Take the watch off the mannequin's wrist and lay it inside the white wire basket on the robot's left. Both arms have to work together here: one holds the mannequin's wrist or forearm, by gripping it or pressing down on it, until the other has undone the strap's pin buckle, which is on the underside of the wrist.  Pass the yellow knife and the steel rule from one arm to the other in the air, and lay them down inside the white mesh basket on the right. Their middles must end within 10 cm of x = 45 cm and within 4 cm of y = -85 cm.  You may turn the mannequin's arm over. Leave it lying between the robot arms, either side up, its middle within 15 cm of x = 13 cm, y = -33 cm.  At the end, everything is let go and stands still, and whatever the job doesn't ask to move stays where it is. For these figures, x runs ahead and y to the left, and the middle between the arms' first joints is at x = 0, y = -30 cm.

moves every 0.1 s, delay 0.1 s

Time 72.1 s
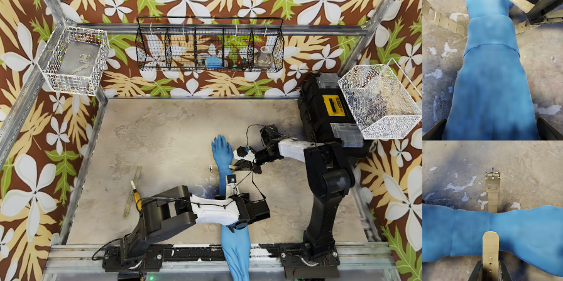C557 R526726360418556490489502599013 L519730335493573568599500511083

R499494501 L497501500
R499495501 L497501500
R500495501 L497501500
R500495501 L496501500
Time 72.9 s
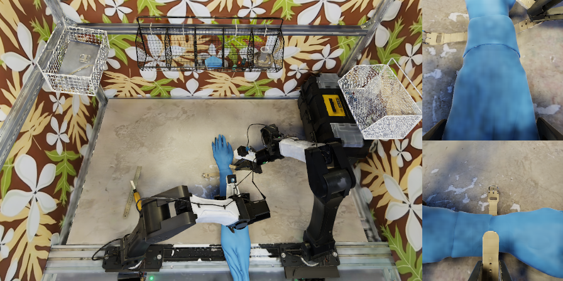C557 R526725360417555490489502599013 L519730335493573568599500511083

L496501500
L496501500
L496501500
L496501500
L496501500
L496501500
L496501500
L496501500
L496501500
L496501500
L496501500
L496501500
L496501500
L496495500
L496489500
L496483500
L496478500
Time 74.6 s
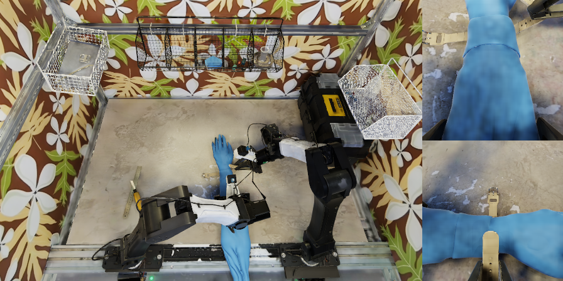C557 R526724360417555490489502599013 L519730335493573568599500511083

R511496501500500502500 L496478500
R521491502500500505500 L498479501
R528484503500500507500 L502478502
R529479503501499508500 L505477504502501497490
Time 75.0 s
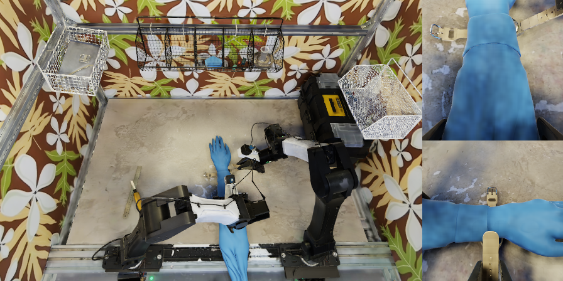C557 R531723361416553492492502600014 L517730334490575565599503512083

R521470496500496508500 L505477504502501498490
R516464494500495508500 L505477504502501498490
R512458490498495507500 L505478504502501497490
R512454490497496507500 L507479505503501496490
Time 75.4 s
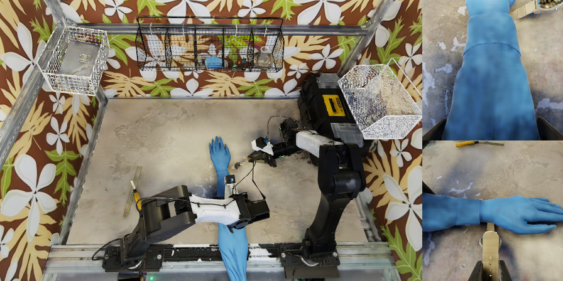C557 R539715365412548494493499600013 L516730333489576564599505512083

R509451490497497506500 L509480507505501494490
R504451488495497506500 L511482508506500494490
R495450485494498506500 L512484509507500494490
R489449484493500506500 L511486509507500494490
